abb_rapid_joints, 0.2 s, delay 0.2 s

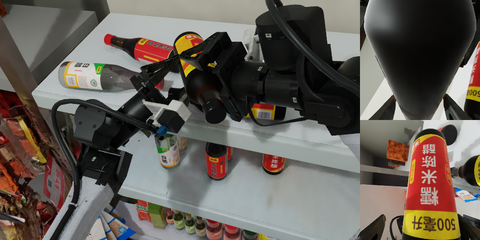R joints 54 81 131 -69 1 75, 187 27 523, 56 77 -32, 4 -41 -91, 92. L joints -14 50 53 25 38 56, 238 62 492, 52 -77 38, -1 -45 -89, 60. Camera -251 -21 867, 69 15 -71, 11 -99 -11
T_ROB_R: MoveAbsJ [53.9,80.6,130.6,-69.1,0.7,74.5], vmax, fine, tool0;
T_ROB_R: g_MoveTo 91.7;
T_ROB_L: MoveAbsJ [-14.3,49.9,53.4,25.1,38.2,56.0], vmax, fine, tool0;
T_ROB_L: g_MoveTo 59.8;

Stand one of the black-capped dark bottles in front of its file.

T_ROB_R: MoveAbsJ [53.4,82.8,132.5,-75.3,-2.2,74.7], vmax, fine, tool0;
T_ROB_R: g_MoveTo 91.3;
T_ROB_L: MoveAbsJ [-14.3,49.2,56.0,26.2,37.5,56.8], vmax, fine, tool0;
T_ROB_L: g_MoveTo 19.2;
